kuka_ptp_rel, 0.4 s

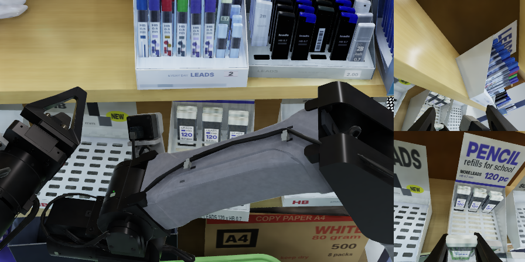R joints 81 117 86 -59 72 79, 213 40 137, 93 -15 -32, -9 -98 20, 32. L joints -73 20 21 2 -49 -58, 187 154 270, 92 -40 2, -22 -48 85, 62. Camera -251 9 717, 67 -1 -74, -1 -100 1

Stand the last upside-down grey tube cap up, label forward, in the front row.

R: PTP_REL {A1 0.04, A2 -0.03, A3 -0.04, A4 -0.16, A5 0.00, A6 0.14}
R: GRIP(27.9)
L: GRIP(63.2)
